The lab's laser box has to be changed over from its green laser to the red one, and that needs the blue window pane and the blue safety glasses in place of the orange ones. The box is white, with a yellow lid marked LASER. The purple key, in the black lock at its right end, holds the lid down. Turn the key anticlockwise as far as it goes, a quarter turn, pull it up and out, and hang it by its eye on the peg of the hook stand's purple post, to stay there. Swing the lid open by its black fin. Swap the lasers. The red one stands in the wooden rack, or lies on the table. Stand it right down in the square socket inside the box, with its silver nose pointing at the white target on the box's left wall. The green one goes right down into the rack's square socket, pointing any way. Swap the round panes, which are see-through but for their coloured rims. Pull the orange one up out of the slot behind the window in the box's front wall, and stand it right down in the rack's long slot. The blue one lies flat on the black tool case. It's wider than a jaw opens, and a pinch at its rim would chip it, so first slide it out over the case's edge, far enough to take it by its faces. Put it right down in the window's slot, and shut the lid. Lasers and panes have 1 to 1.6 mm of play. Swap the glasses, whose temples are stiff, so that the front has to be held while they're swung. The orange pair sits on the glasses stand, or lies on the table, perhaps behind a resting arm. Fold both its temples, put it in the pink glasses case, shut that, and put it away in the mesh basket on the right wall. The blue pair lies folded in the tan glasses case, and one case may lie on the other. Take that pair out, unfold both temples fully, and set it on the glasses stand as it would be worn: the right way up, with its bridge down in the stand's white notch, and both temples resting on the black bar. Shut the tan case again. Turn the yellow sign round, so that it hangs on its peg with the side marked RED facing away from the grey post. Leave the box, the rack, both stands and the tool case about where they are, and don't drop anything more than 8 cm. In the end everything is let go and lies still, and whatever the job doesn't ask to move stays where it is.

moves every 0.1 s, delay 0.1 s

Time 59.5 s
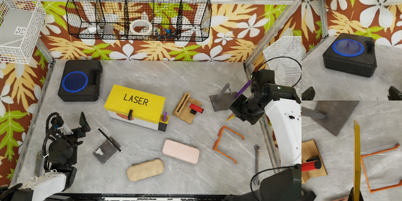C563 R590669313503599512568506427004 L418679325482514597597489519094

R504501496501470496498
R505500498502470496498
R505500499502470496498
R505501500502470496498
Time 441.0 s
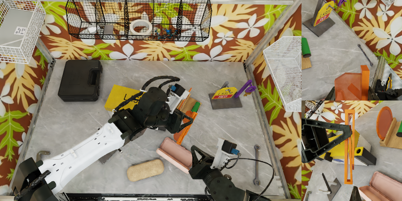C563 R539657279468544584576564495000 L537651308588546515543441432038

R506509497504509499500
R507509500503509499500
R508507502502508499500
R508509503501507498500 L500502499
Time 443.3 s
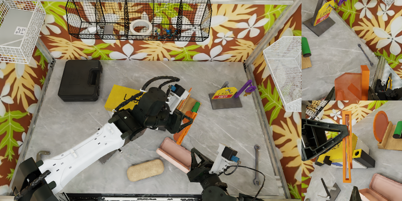C563 R539658278474540588576565493000 L537652308588546515543441432038

R503503501
R503503501
R503503501
R503502501
R503502501
R502502501
R502502501
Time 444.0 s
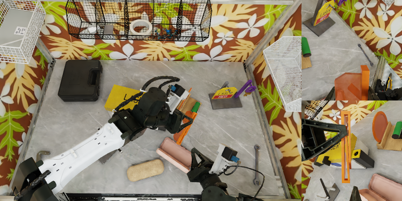C563 R539658278474540588576565493000 L537652308588546515543441432038

R502502500
R502501500
R502502500
R502502500
R501502500
R501502500
R501502500
R501502500
R501502500
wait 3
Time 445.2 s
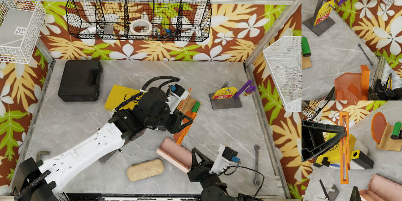C563 R539659278476540588576565492000 L537652307588546515543441432038

hold
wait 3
R511501505498500495500 L501503498503504501500
R521501510496501492500 L501507495506508502500
R532501515493500488500 L502511492509512504500
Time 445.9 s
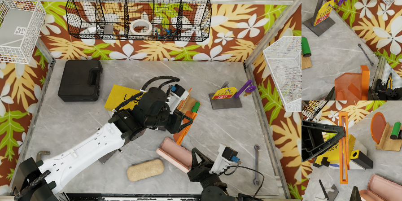C563 R541659279478541589576564490000 L537652307588546515542442431038

R534499516491497486500 L503514490511516505500
R526496511492493487500 L504515490510515505500
R522497509491490486500 L505516490511516505500
R521498509491488485500 L505513490512517504500
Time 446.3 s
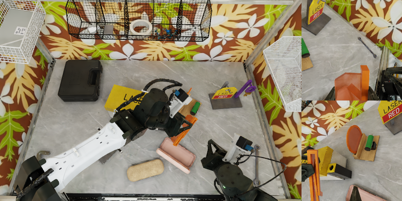C563 R556660285492550586582552477000 L537656305587549508536450421038

R519496510492489487500 L505510491511516503500
R518496512492488487500 L506509490512517503500
R518496513491487486500 L506507490513517503500
R518494513493489488500 L507504491513516503500
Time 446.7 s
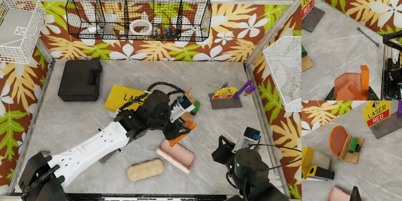C563 R568660289501560580588537471000 L537661303585553501526460412038

R519492515494489488500 L507504490513517503500
R521491516494489487500 L508506488513518504500
R521490516496490488500 L507507488512516504500
R524490518496491487500 L506509487512516505500
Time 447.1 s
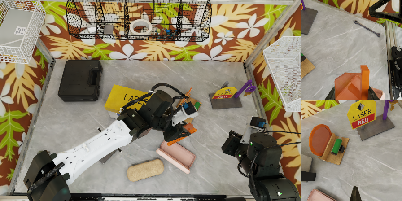C563 R579661293508568572592522469000 L538664301582557496514472405038

R526490518496491486500 L506510487513517505500
R524487518497492488500 L506508490512515505500
R522487517498493489500 L506511489514517506500
R518489515498493490500 L505515489515518508500
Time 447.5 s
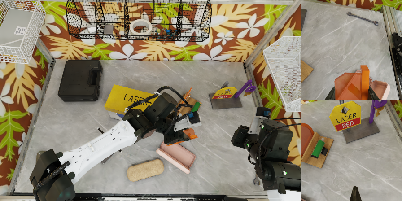C563 R590661298516574566595507469000 L538667298578562490501483401038

R510487510501494493500 L505518488517519510500
R504487507502495496500 L505521488518519512500
R500487505503496498500 L503523488518519514500
R499486505504497500500 L502524488517519515500
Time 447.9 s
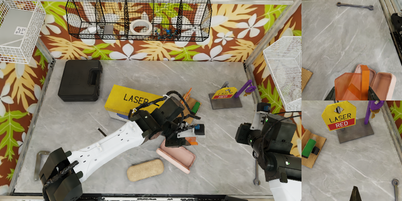C563 R594661300519575563596499472000 L540672295570570487483498401038

R499486505504497500500 L501526489517518516500
R499487505503497500500 L499527489516518517500
R499487504503498500500 L498530490513517520500
R499487504503498501500 L497531491510517522500
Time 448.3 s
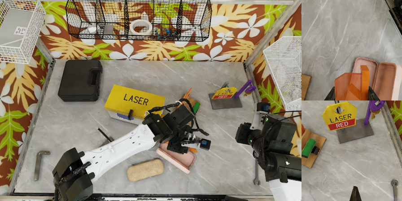C563 R594660300519575563596499473000 L541679292557581487465510407038

R499488504503498501500 L495532493504514525500
R499488504504498501500 L491534492499512527500
R499488504504498501500 L487534490495509527500
R499488504504498501500 L482534488494506525500
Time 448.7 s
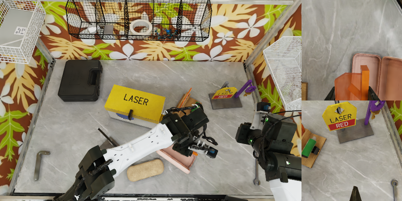C563 R594660300519575563596498473000 L544689292537592485449507414038

R499488504504498501500 L479530486493505523500
R499488504504498500500 L480520487494503517500
R499488504504498500500 L484514488496502512500
R499489504503498500500 L485512488497501509500
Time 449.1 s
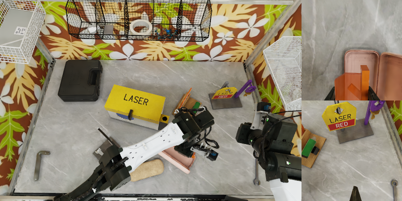C563 R594660300519575563596498473000 L542695290524595481447497416038

R498489504504498501500 L488513490498501507500
R499489504503498501500 L490513491498501505500
R498490504503498501500 L494508493499501503500
R498490504503498500500 L497503495
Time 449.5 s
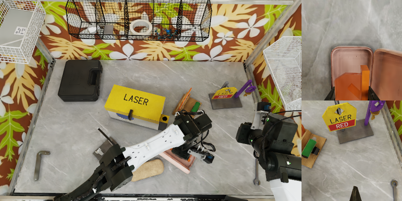C563 R594660300519575564596499473000 L538701288517596478447490416038

R498491503503498500500 L499498495
R498491503503498500500 L498496495
R499491503503499500500 L498491495
R499491503503498500500 L500485497
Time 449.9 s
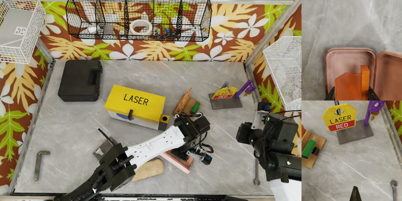C563 R594659300519575564596499473000 L538706288516596478447489416038

R499491503503499501500 L500484497
R499491503503498501500 L499484497
R498491503503498501500 L499484497
R498491503503498500500 L499484497
R498491503503498500500 L499484497
R498491503503498500500 L499484497
R499491503503499500500 L498485497
